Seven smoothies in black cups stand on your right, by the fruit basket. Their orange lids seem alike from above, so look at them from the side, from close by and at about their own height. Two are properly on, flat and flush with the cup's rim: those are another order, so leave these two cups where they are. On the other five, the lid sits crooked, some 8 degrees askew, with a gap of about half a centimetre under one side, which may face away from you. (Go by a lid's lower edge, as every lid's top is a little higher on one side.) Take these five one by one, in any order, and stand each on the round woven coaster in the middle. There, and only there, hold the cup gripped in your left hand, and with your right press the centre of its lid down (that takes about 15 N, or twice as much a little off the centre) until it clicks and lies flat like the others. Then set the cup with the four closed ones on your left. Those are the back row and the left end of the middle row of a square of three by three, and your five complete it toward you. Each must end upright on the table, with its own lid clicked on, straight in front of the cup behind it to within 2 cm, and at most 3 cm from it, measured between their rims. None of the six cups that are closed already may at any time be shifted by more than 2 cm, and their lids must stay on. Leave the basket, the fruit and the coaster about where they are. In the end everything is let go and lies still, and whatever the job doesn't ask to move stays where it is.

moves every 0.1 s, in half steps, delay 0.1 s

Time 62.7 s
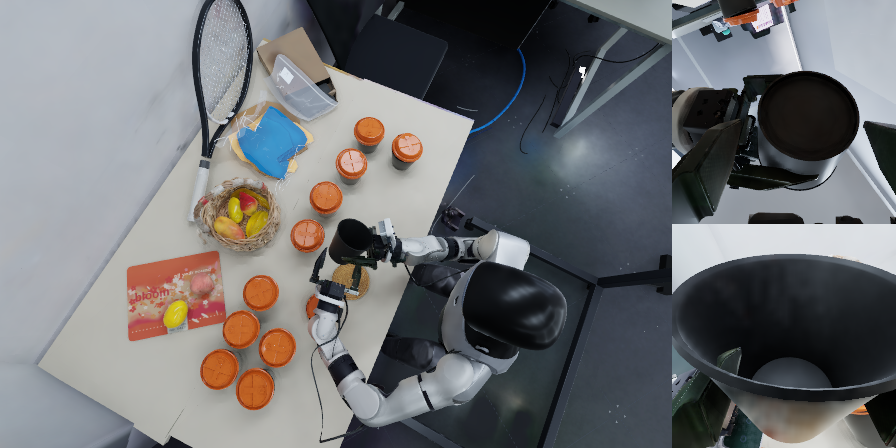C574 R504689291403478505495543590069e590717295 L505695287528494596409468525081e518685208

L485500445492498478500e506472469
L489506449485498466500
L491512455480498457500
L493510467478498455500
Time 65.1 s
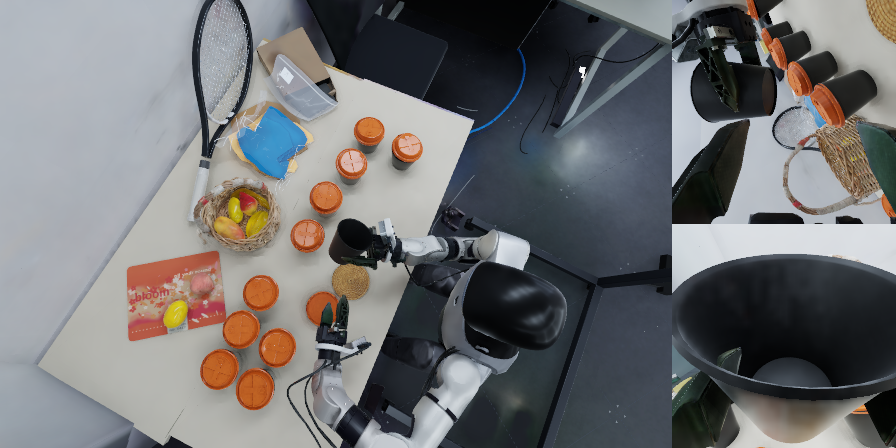C574 R504689292403478505495543590069e590717295 L502699261513528595458588480070e526666193

L499514483484478456495
L499514483486478455500
L499514483487476456495e506510492
L499514483487476456500e508510491
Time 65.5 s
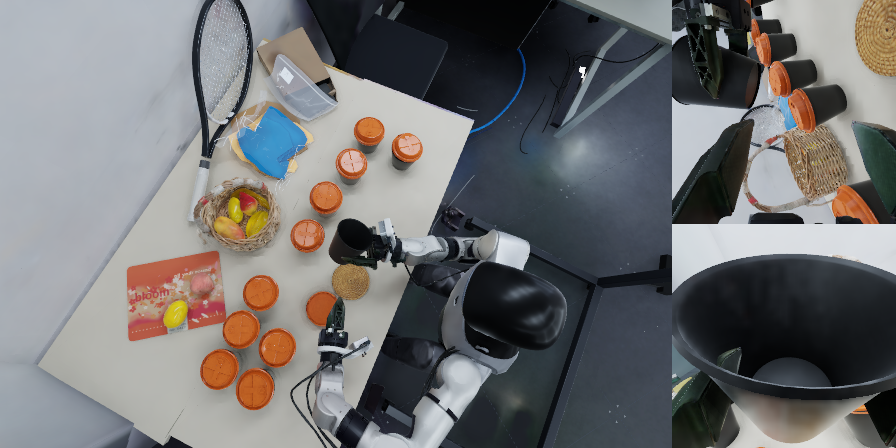C574 R504689292403478505495543590069e591717295 L502702259510534593483593468064e526666192

R502510496505498496490 L500508487491476458494
R505518493509494492490 L498502491492476460500
R508530485517490489490 L500512487490474456495
R510536478520486486490 L501516486488474455500
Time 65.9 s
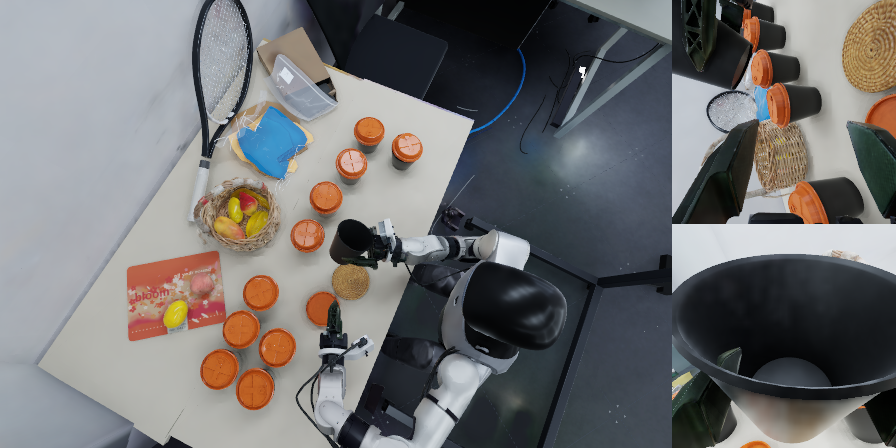C574 R504691291402480503495540591069e592717296 L502703257506539592510591460057e527666191

R513546471524482482490 L498516488490474456495
R514552467527478480490 L498516488490472456500
R515558464529476478490 L498516488491472458495
R512558464530474480490 L500518487491470458500
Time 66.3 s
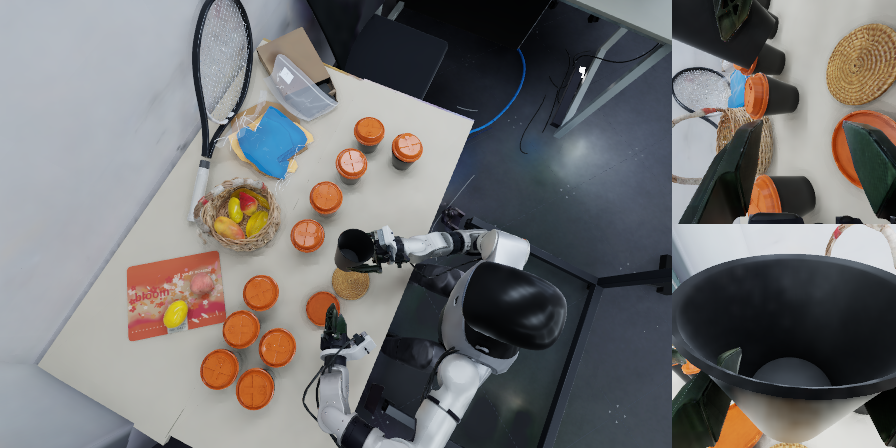C574 R507699287401492490488528595069e595715301 L502706256503544590537583458052e528666190

R510560463529474481490 L500520487491470458495
R508564462530474480490 L500520487491470458500
R505560462527476483490 L499522490491470458494
R502558465524476485490 L499522490491470458500
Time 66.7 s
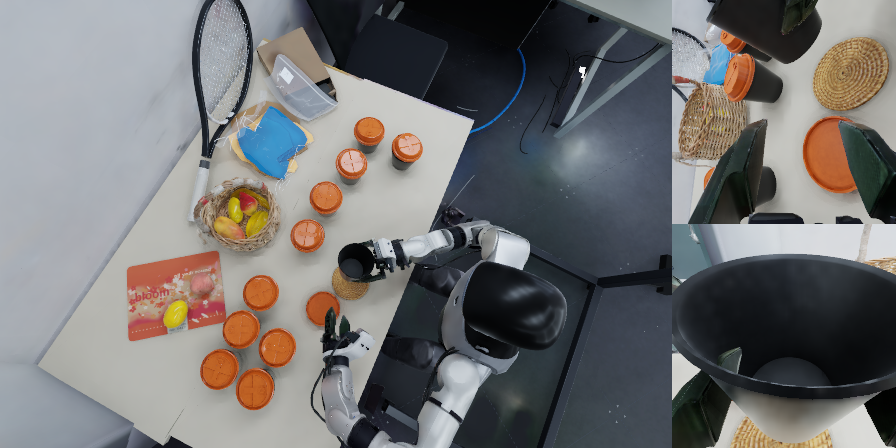C574 R509709280404506474475514596069e596713305 L502708255500548588561570462046e530665188

R500556472519480489490 L501524489491470458495
R500552479516484492490 L500524487491470458500
R498544486512488495490 L501526489489468459495
R497538490509492498490 L501526489491468461500
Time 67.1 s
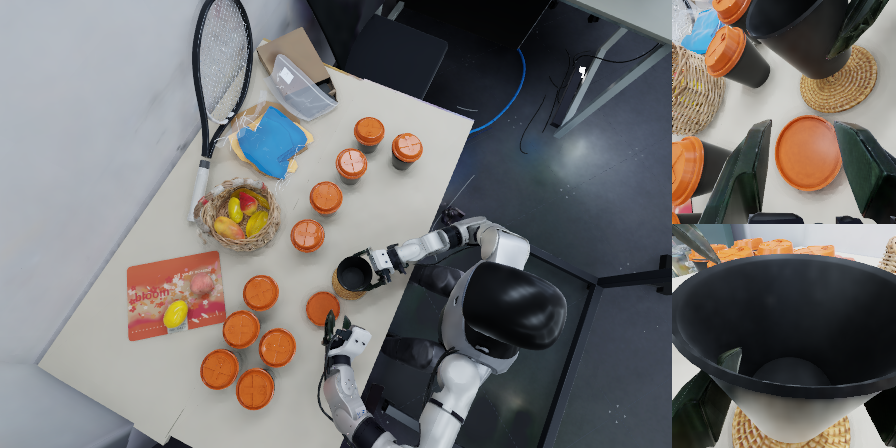C574 R510719275408516463464507593069e595713307 L502711254498552585580552470040e531665187

R496534495507494499490 L503530487492468460495
R497530497 L503532487492468460500
R497526500 L503534487492466460495
R496524501 L504536489492466460500
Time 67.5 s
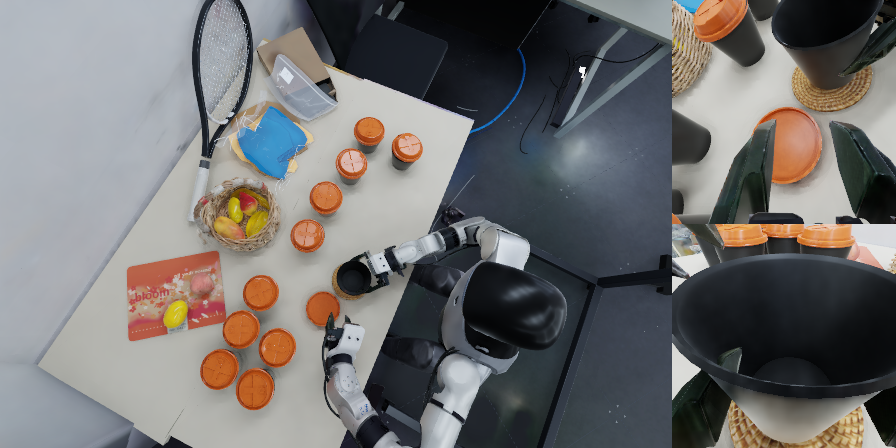C574 R510725274410519460460504592069e594713307 L503715253495556582593532484034e532665187

R497520503 L502536490495468463494
R497516503 L504536492496472467500
R500512503 L505534493495478473500
R500508503 L504524492496486483500
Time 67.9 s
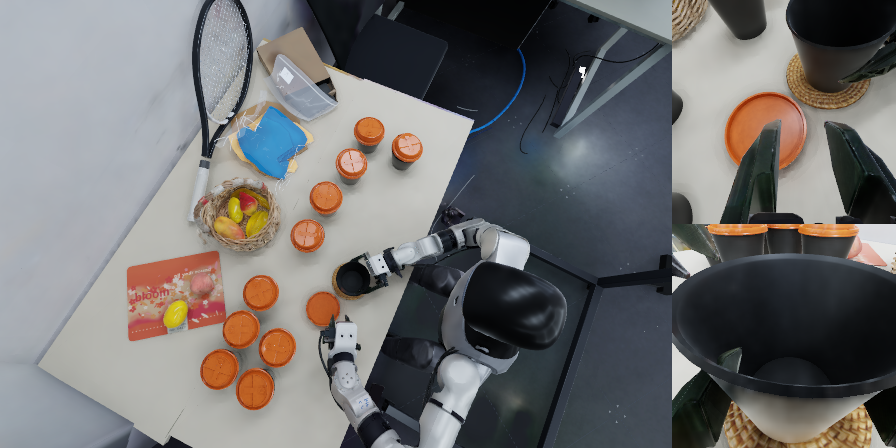C574 R509729274410518460460503592069e594713306 L503719253493559580599513499027e531665187

R500506503 L504522492496490485500
R500508503 L505524493497490487500
R500508503 L505528493497488484500
R500510503 L504528492498488486500
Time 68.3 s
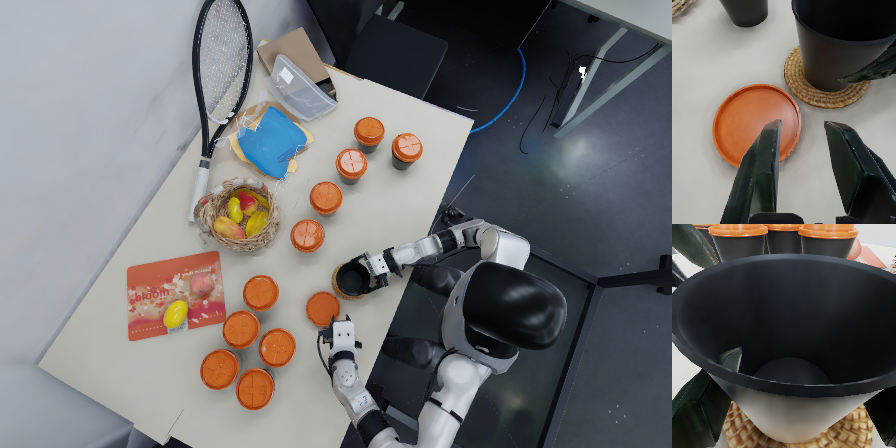C574 R509729274410517460460503592069e594713305 L503722253493560580600506505027e531666188

R500510503 L502522493497492490500
R500510503 L501514492498494494500
R500510503 L501510492
R501508502 L501508492
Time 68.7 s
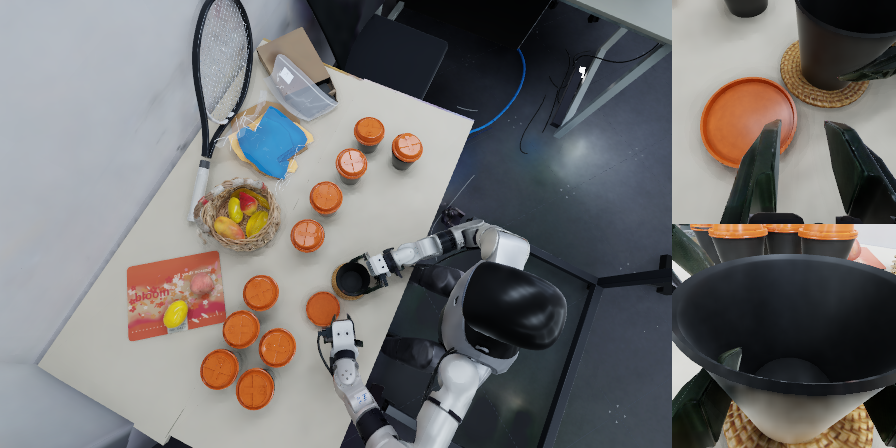C574 R509729274410516460460503592069e594714305 L504724253493560579600501508027e530666188

R501508502 L501508492
R501508502 L501508492
R501508502 L499508493
R501506502 L499504496
R501506502
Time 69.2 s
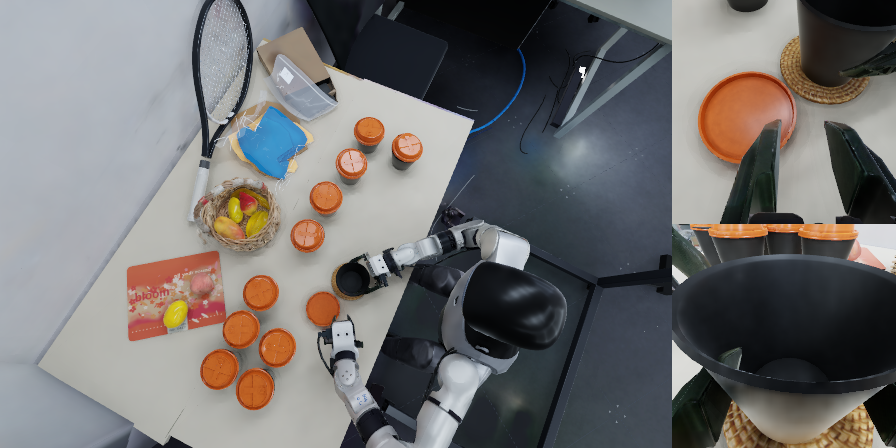C574 R509729274410516460460503592069e594714305 L504725253493561579600500509027e530667188

R501504502
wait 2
L498508510500500500494
L497516521500500500494
L498516520500500500495
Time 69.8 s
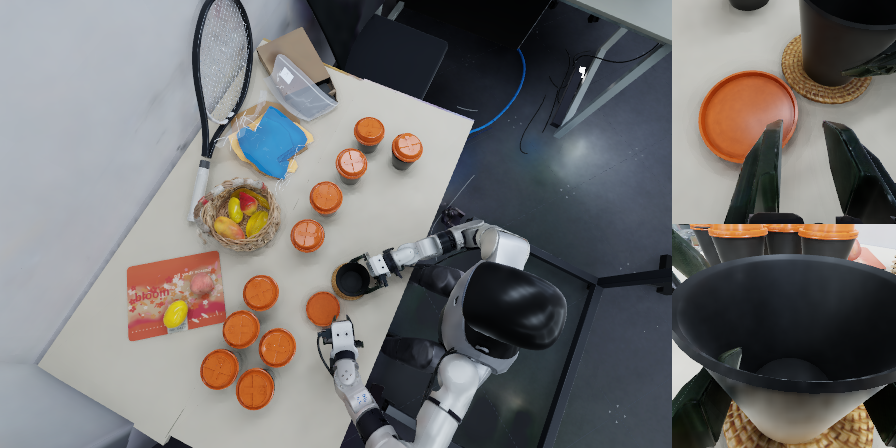C574 R509729274410516460460503592069e594714305 L504726253493561579600500509024e529667189

L497514518
L496512514
L498514517
L499512514
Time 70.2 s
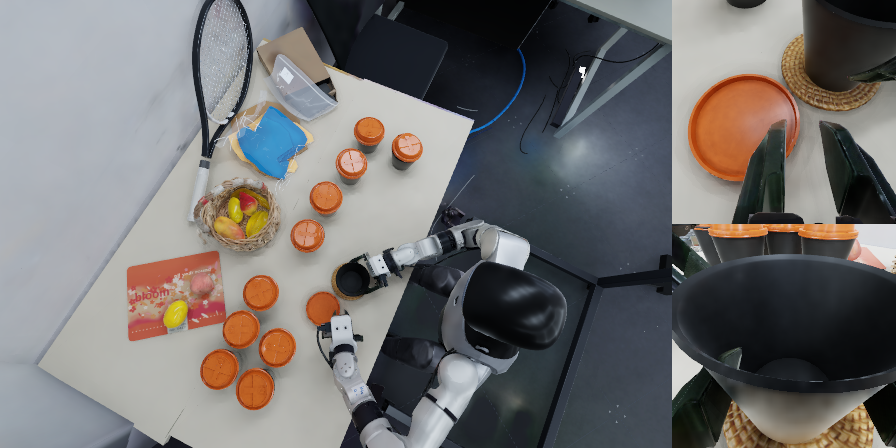C574 R509729274410516460460503592069e594714305 L503728256492561579600500510020e527669191

L499508511
L498508510
L499512508
L501514510
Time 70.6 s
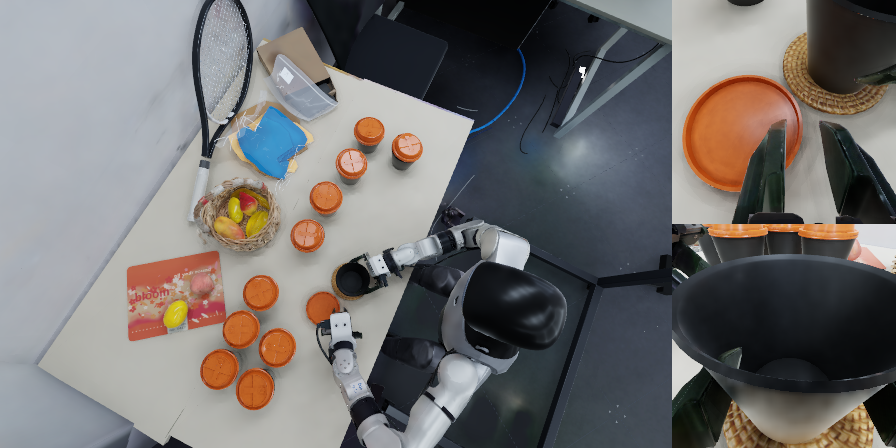C574 R509729274410517460460503592069e594714305 L503730258492562578600500510020e525670192

L501508507
L501502504
hold
hold
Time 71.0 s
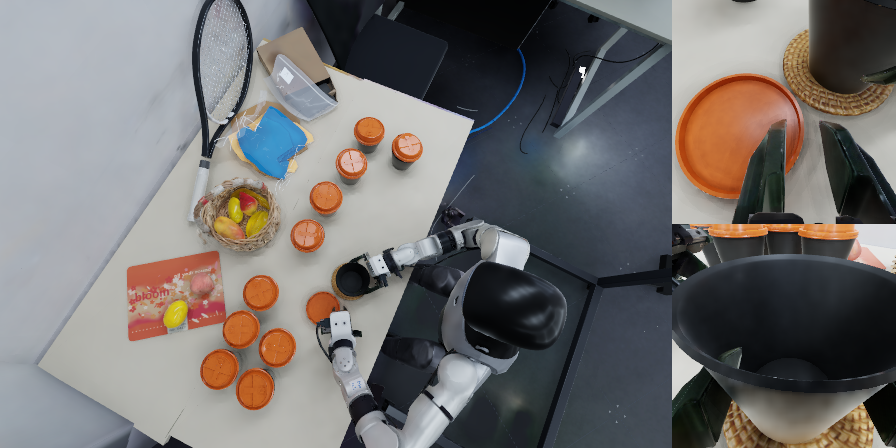C574 R509729274410517460460503592069e594714305 L503731258492561579600500510020e524671193

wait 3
L500500503
L500502503
L501504502
L500504500
L502506499
L500506500
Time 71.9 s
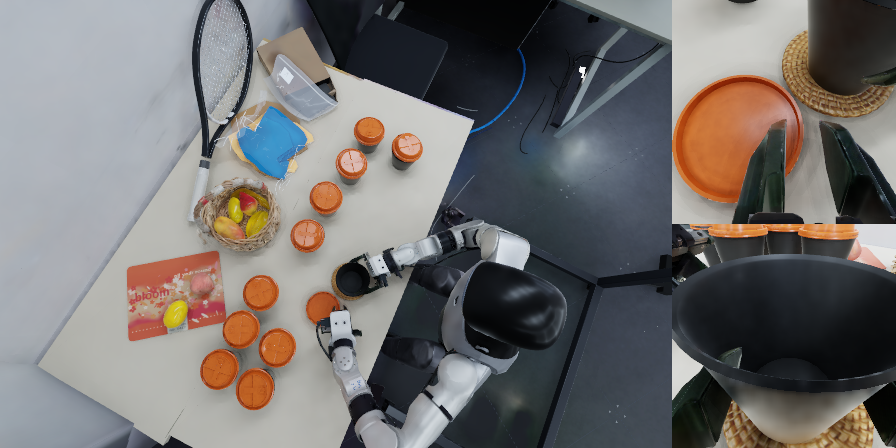C574 R509729274410517460460503592069e594714305 L503732259492561579600500510020e524672194

L502506499
L500506500
L502506499
L502506499
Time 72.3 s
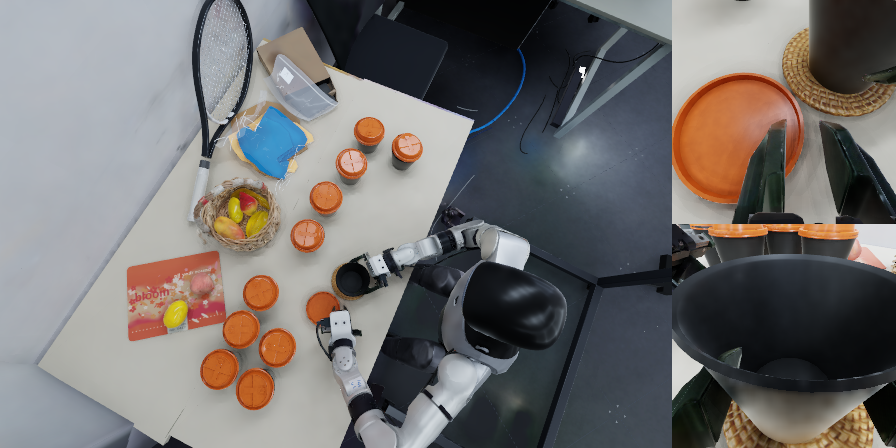C574 R509729274410517460460503592069e594714305 L503732259492561579600500510020e524672194

L502506499
L500506500
L500506500
L502506499
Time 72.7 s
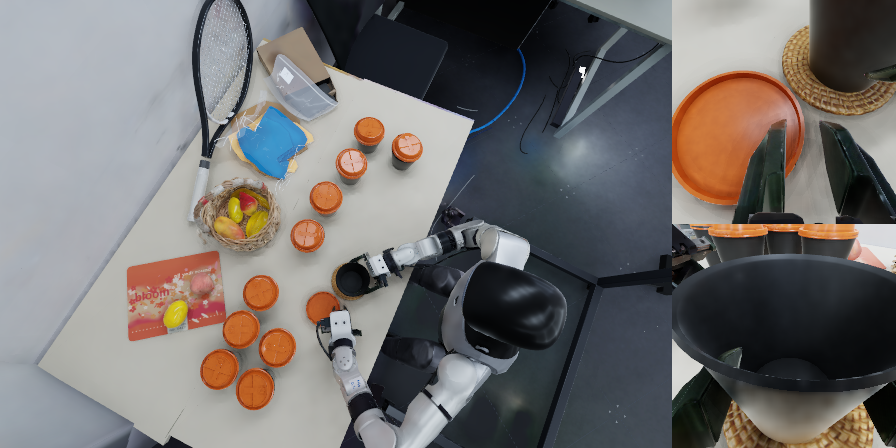C574 R509729274410517460460503592069e594714305 L503733259492561579600500510020e524672194

L502506499
L502506499
L502508499
L502506499
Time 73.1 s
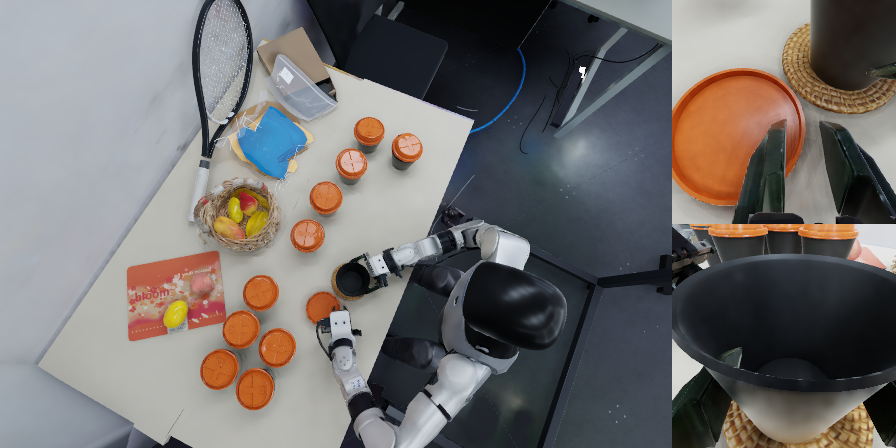C574 R509729274410517460460503592069e594714305 L503734259492561579600500510020e524673194

L502506499
L502506499
L502506499
L502506496
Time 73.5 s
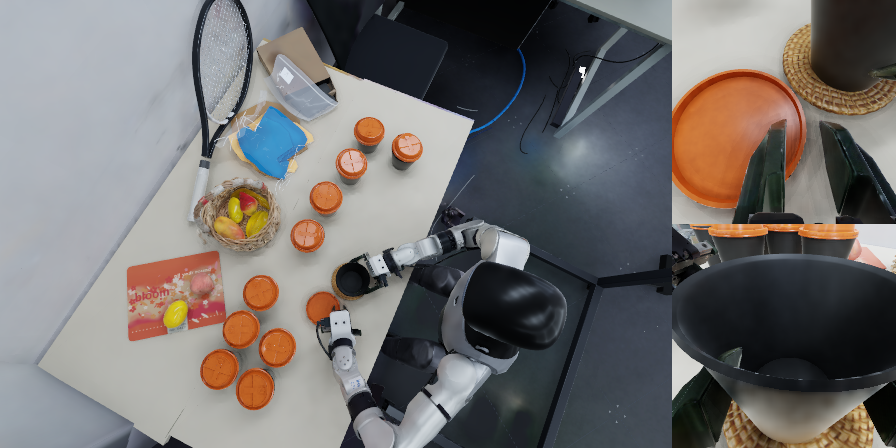C574 R509729274410517460460503592069e594714305 L502734259492560579600500510020e523673194

L502506496
L502504496
L502504496
L502504496
L500504497
L500500500500500500500
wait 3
L500498500
L500496500
L499496498500500500494
L497498500500500500494
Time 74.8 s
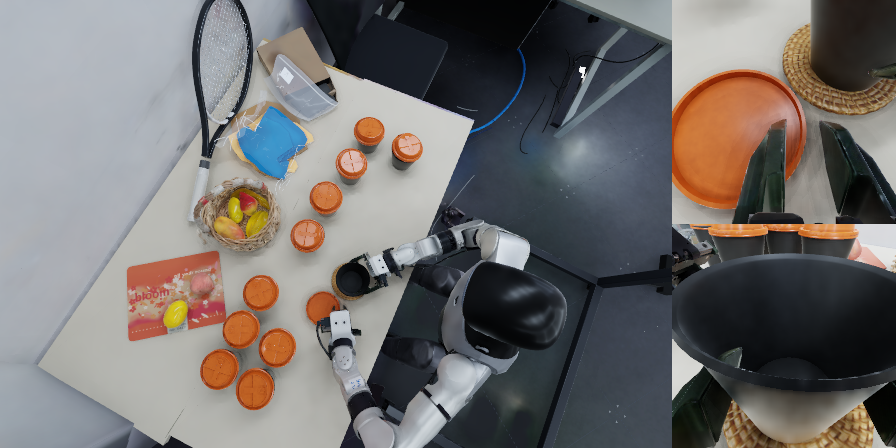C574 R509729274410517460460503592069e594714305 L502734259492560579600501510019e523673194

L497498500500500500495
hold
hold
hold
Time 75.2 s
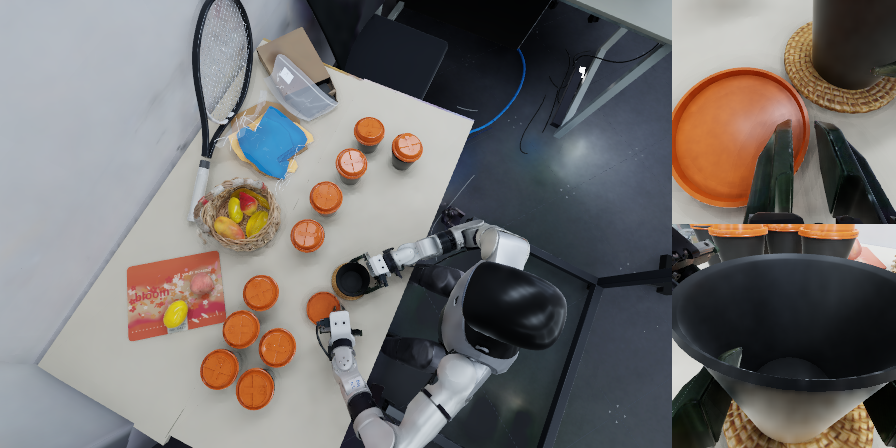C574 R509729274410517460460503592069e594714305 L502734259492561579600501510014e524673194

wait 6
L501498502500500500495
L501498502500500500495
hold
hold
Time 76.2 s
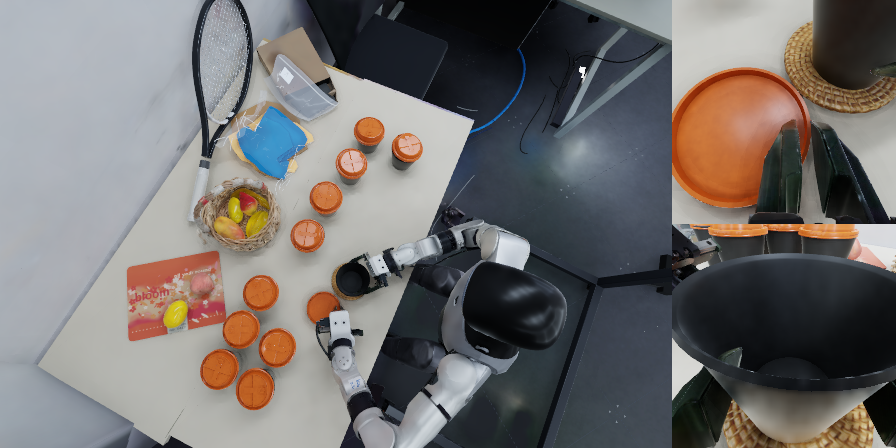C574 R509729274410517460460503592069e594714305 L502734259492561579600501509007e523673194

hold
hold
L500498500501500502495
L499498498501500502495
L500500500
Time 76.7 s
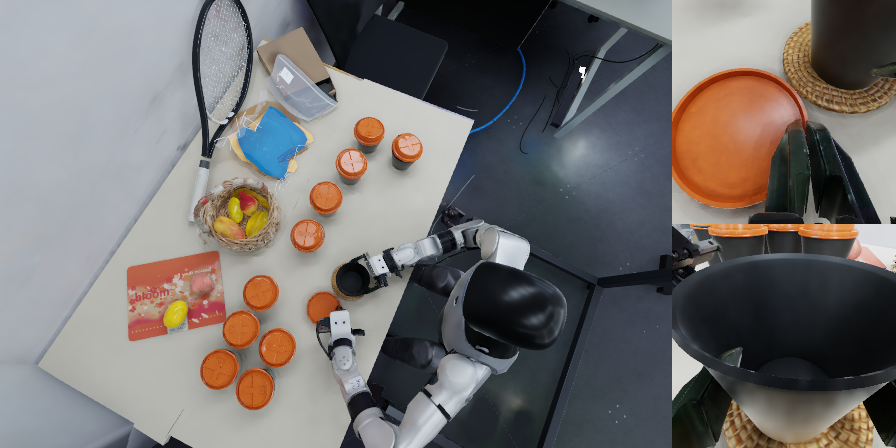C574 R509729274410517460460503592069e594714305 L502734259492561579600501509001e524673194

L497500500
hold
hold
hold
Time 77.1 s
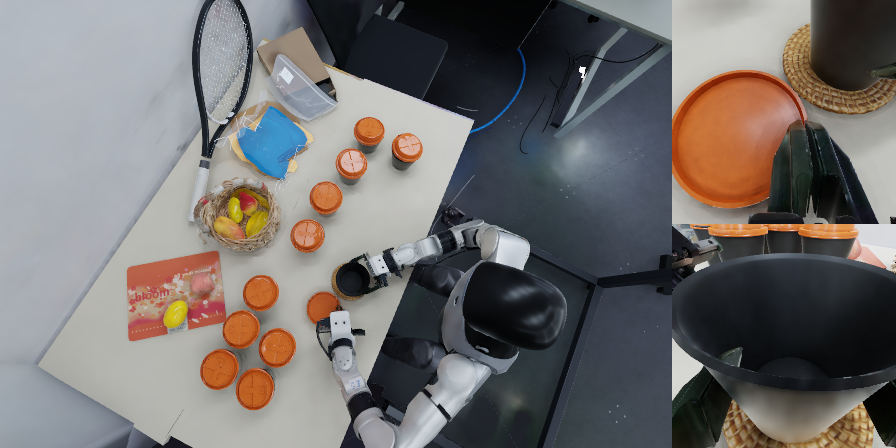C574 R509729274410517460460503592069e594714305 L502734259492561579600501509000e524673194

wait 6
L503502500
L503502500
L500504500
L500504500
L502506499
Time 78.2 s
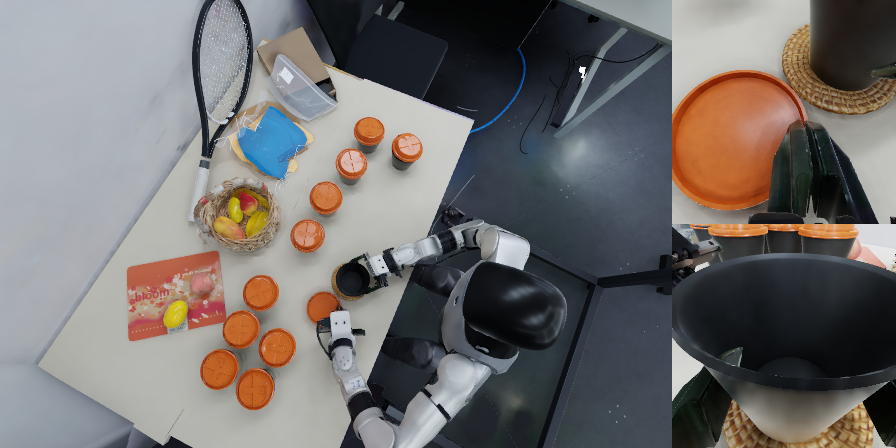C574 R509729274410517460460503592069e594714305 L503734259492560580600501509000e523673194

L503506497
L503506497
L506506498
L506506498
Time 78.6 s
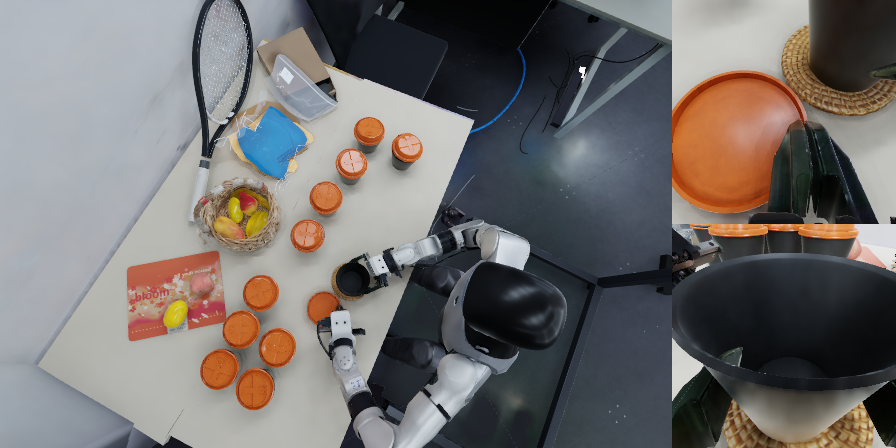C574 R509729274410517460460503592069e594714305 L503734259492560580600501509000e523674194

L505508496
L506508495
L506508495
L506508495
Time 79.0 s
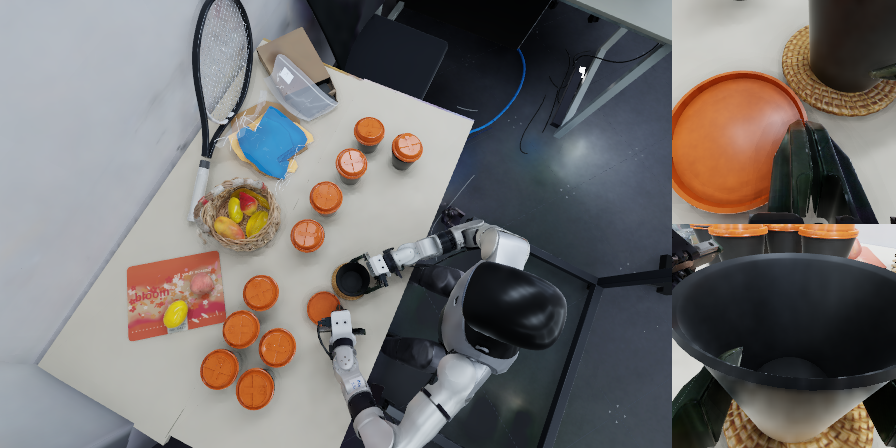C574 R509729274410517460460503592069e594714305 L503734259491559580600502509000e523674194

L506508495
L505508496
L505508496
L503508495
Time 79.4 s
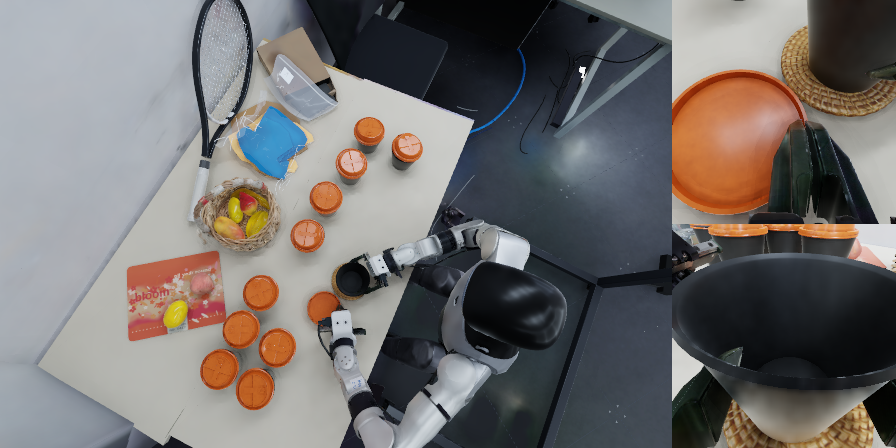C574 R509729274410517460460503592069e594714305 L503734260491559580600502509000e523674194

L502506496
L502506496
L500500500500500500500
L500500500
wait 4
L493490498
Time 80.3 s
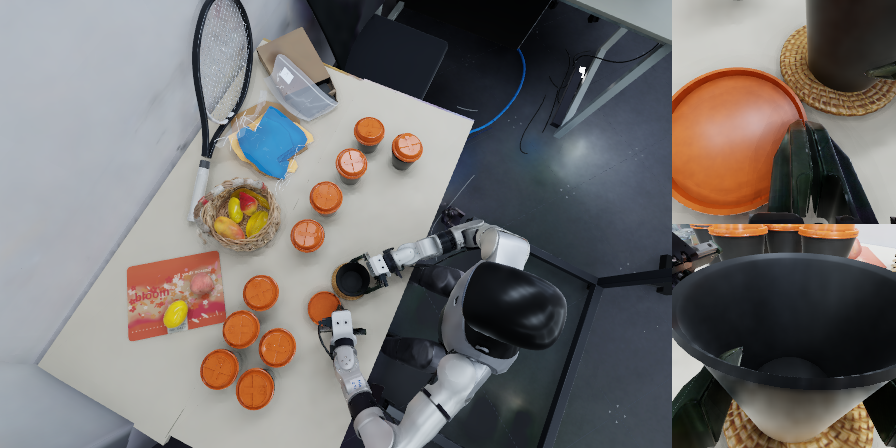C574 R509729274410517460460503592069e594714305 L503734260491559580600502509000e524674194

L487480497
L468476496
L453476497501496502500
L454474504505496503500
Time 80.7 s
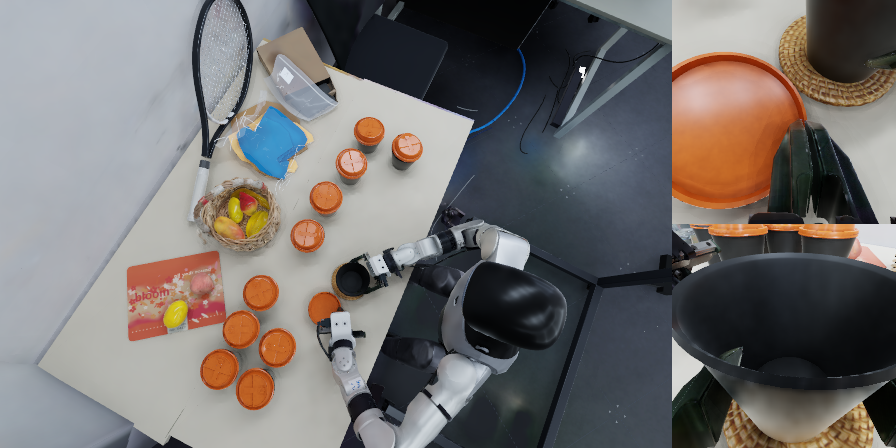C574 R509729274410517460460503592069e594714305 L502734258494562578600500508000e524673194

L457476507507496502500
L460478508507498502500
L460478508507498505500
L464480507507496505500
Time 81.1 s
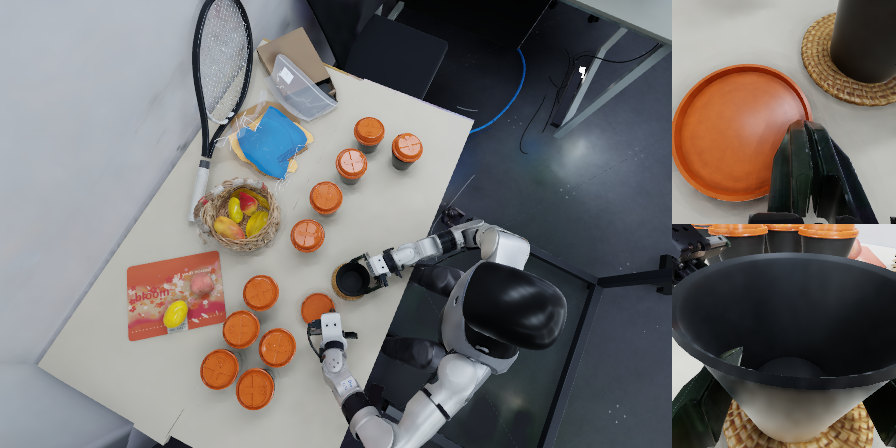C574 R509729274410517460460503592069e594714305 L497734257495563578600498508000e523673196

L468480508507496505500
L469484510507496505500
L471488509507498505500
L472492507507498505500
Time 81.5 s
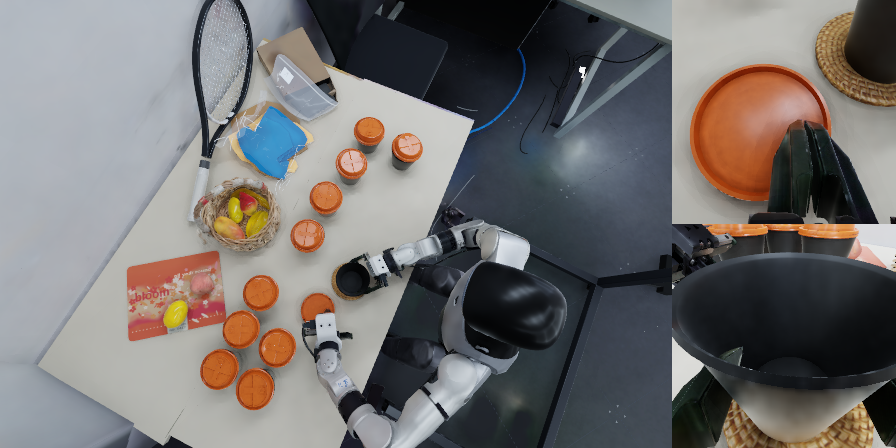C574 R509729274410517460460503592069e594714305 L494734257495563578600498508000e522674197

L478492505507496505500
L481490503505496503500
L486490502503496503500
L486490502503496503500
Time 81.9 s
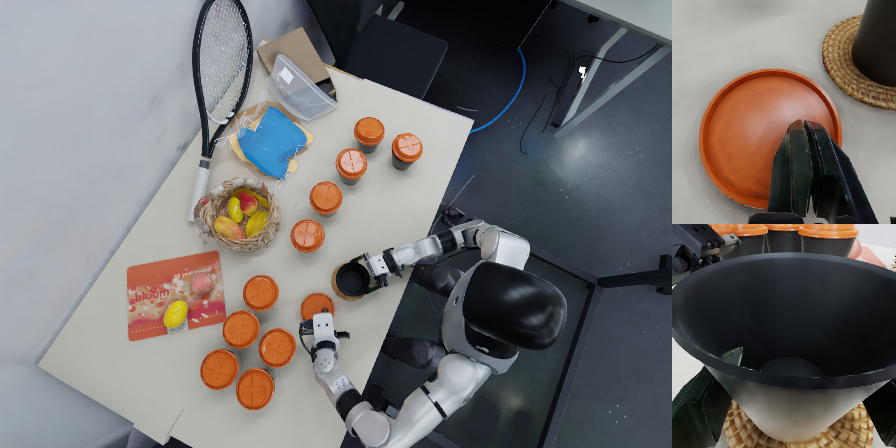C574 R509729274410517460460503592069e594714305 L493734257495561579600499507000e521675198

L488490502503496503500
L487490503503496503500
L488490502503496503500
L490492501
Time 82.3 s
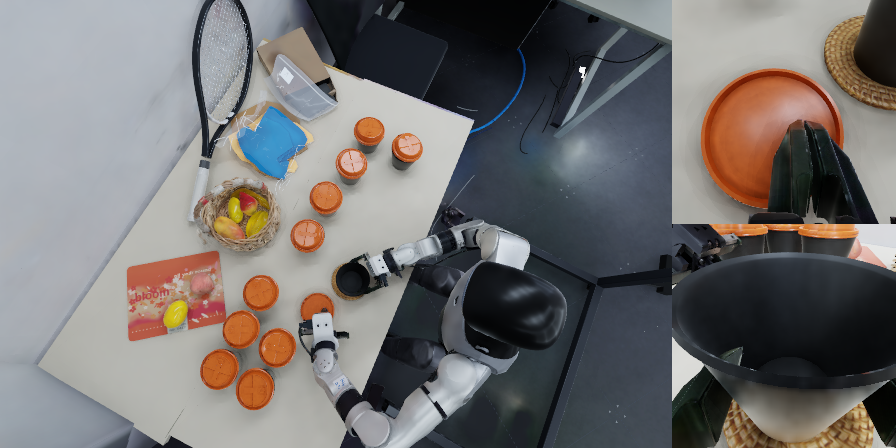C574 R509729274410517460460503592069e594714305 L492734257494561579600499508000e521675198

L494492502
L495492504
L498492504
L499494506
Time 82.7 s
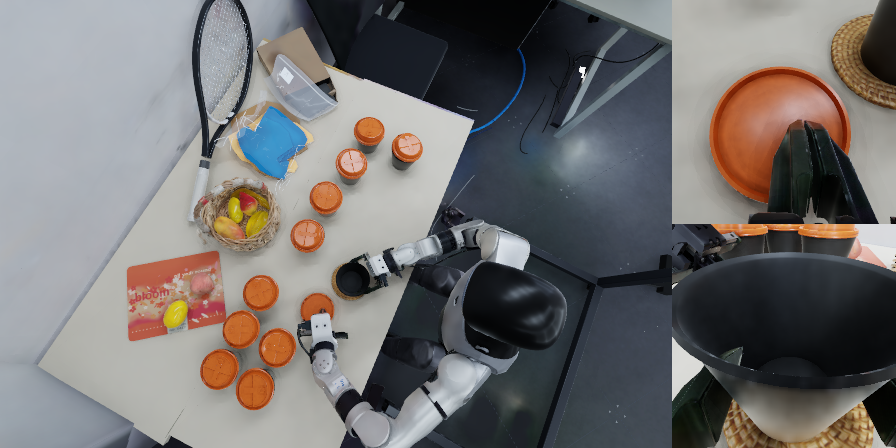C574 R509729274410517460460503592069e594714305 L491734257493562578600500510000e521675198

L499494506
L501496504
L501496504
hold
hold
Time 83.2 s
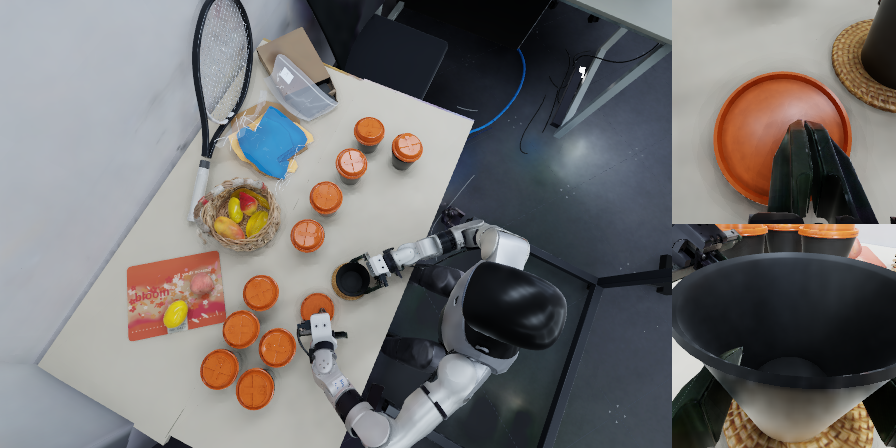C574 R509729274410517460460503592069e594714305 L491733257492561579600500510000e521675198

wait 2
L502502499
L502504499
L500506500
L502508499
L502510499
L502508499
L502508499
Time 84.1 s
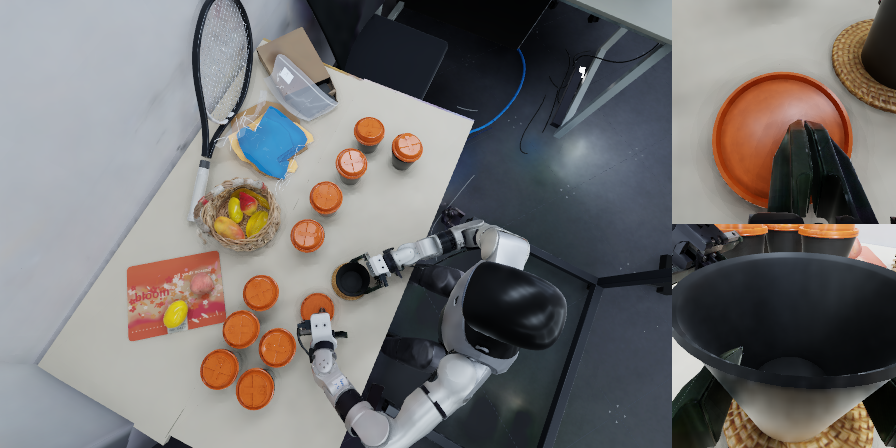C574 R509729274410517460460503592069e594714305 L491734258492560579600500509000e521675198

L502508499
L502510499
L502510499
L502510499
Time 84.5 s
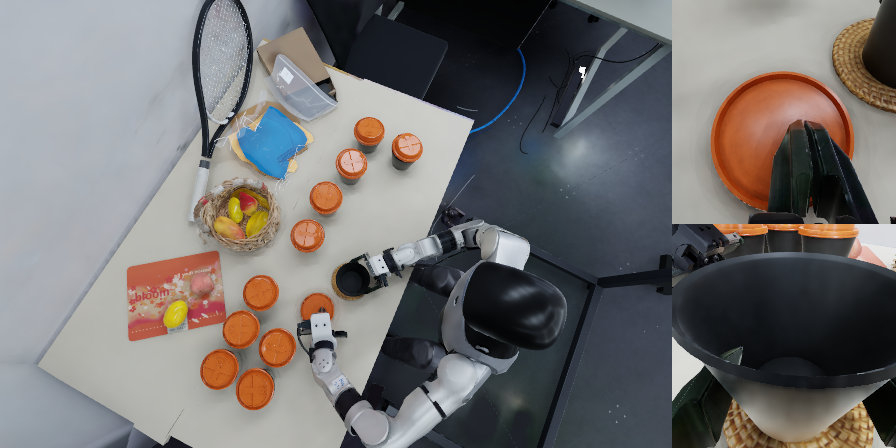C574 R509729274410517460460503592069e594714305 L491734258492560580600500509000e521676198

L503512497
L503514495
L503514495
L500500500500500500500
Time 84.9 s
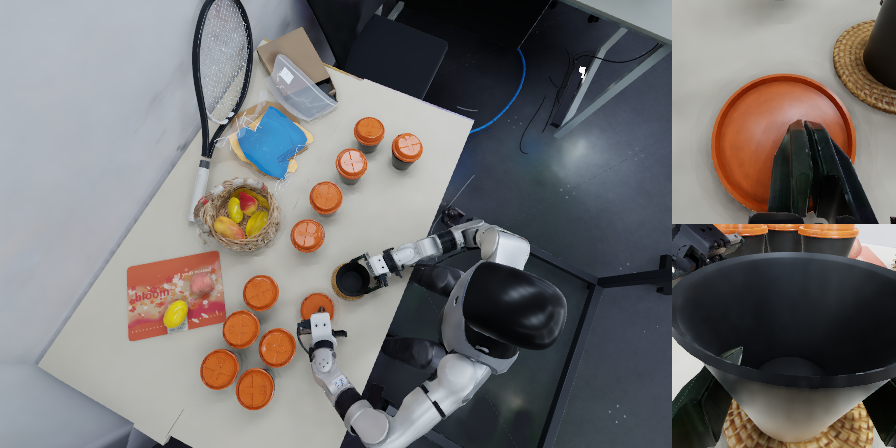C574 R509729274410517460460503592069e594714305 L491734258492559580600501509000e521676198

hold
hold
hold
L497504497
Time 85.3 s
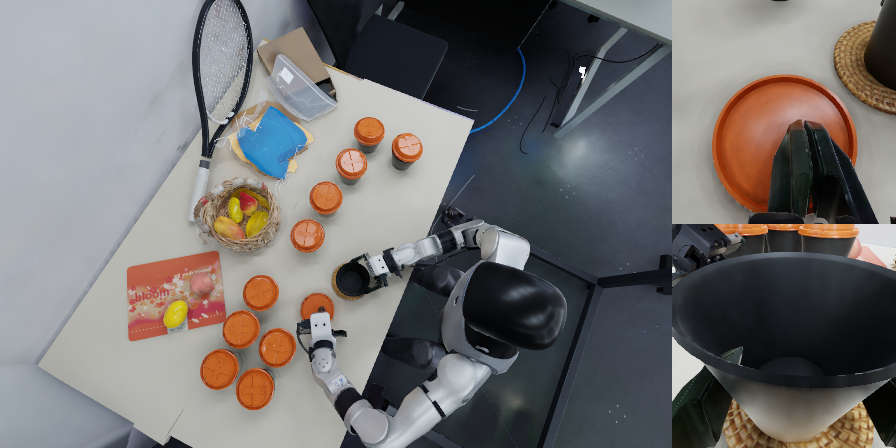C574 R509729274410517460460503592069e594714305 L491734258492559580600501509000e521676198

L499508498
L503508495
L510508494
L515508490
L517508486
L517508489
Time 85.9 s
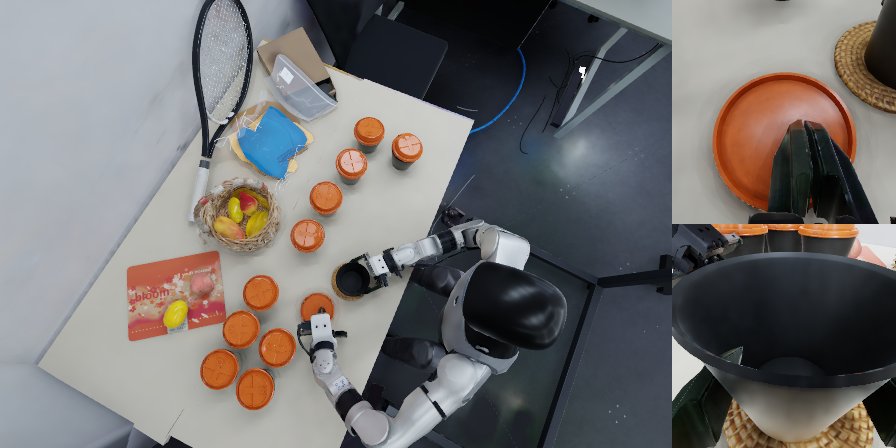C574 R509729274410517460460503592069e594714305 L491734258491559581599501511000e521676198

L518508487
L519508489
L519508489
L516508492
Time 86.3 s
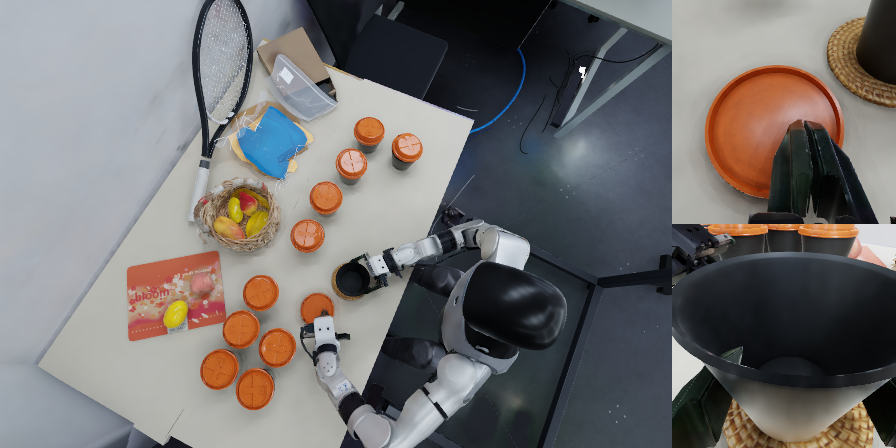C574 R509729274410517460460503592069e594714305 L493734256491559580599501511000e522675196

L510508494
L508508494
L506508495
L507508496
L506508495
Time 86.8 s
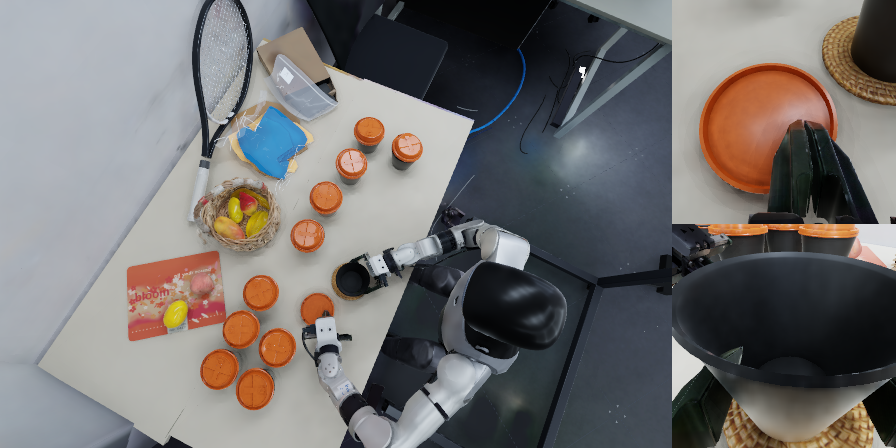C574 R509729274410517460460503592069e594714305 L494734256491558581599501510000e523675196

L506508495
L505506496
L505506496
L505506496
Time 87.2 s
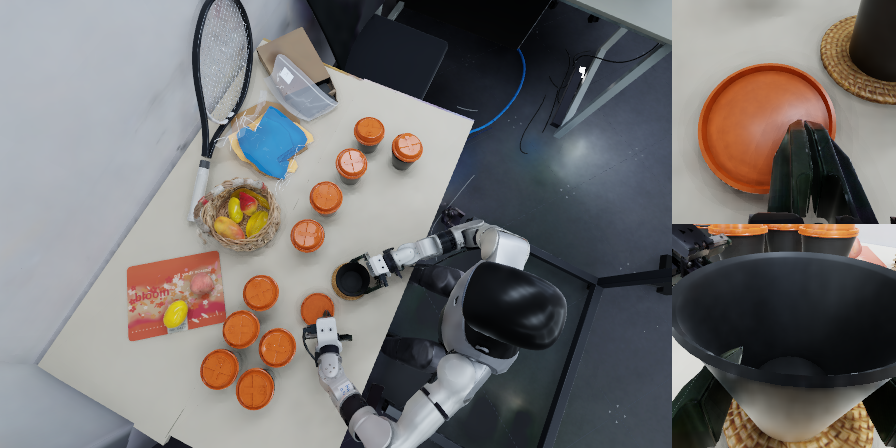C574 R509729274410517460460503592069e594714305 L494734256491558581600502510000e523675196

L502506496
L502506496
L503506497
L504504499
L503504497
L502502499
L500494500
L500484503497500500500
L492478512490498498540
L484472524486498499540
L475470539483496498540
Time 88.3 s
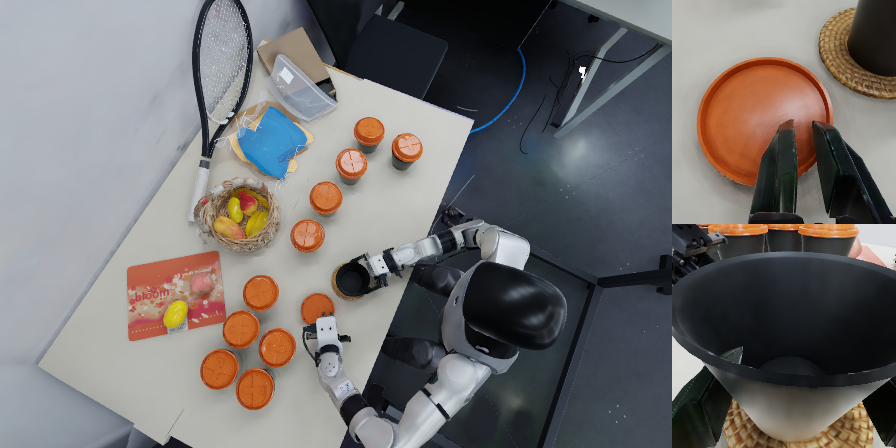C574 R509729274410517460460503592069e594714305 L494734255492564576600500510021e522673196

L471472550482496500539
L468478553480494498526
L467480551480494498512
L465486545482492500500
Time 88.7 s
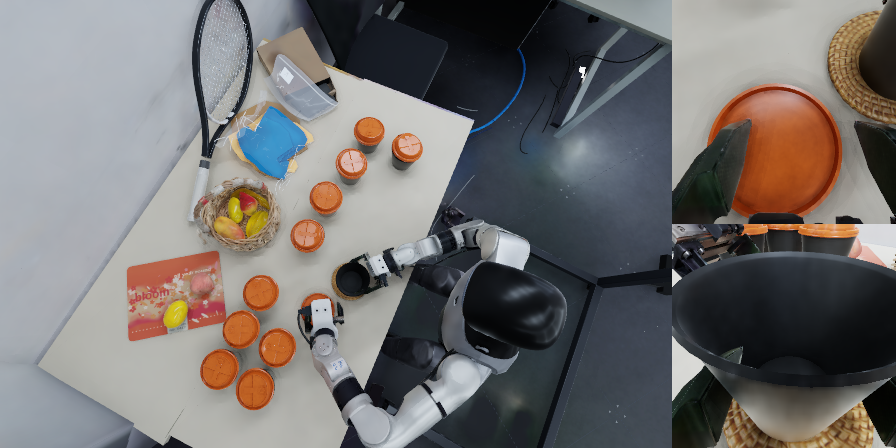C574 R509729274410517460460503592069e594714305 L492733261495576565600499509069e519670202

L467490541487494500500
L471490534493494504500
L476490528501496504500
L484492524504498505500
